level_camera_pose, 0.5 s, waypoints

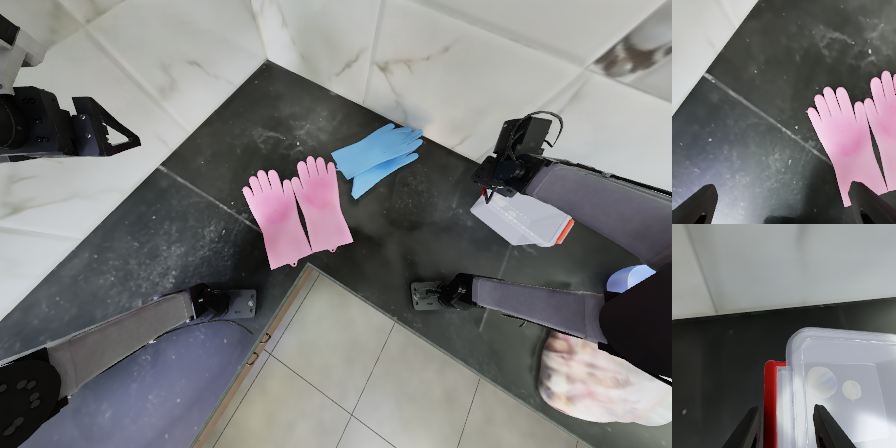R 464 462 269, 64 69 33, 66 -28 -69, 38. L -360 248 203, -2 88 47, 100 -2 7, 92. Camera 566, 2 96 28, 100 -2 0
R616615317564569533566472431038 L410562301498588547600498507092

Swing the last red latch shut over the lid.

R614618316550576542572491431030
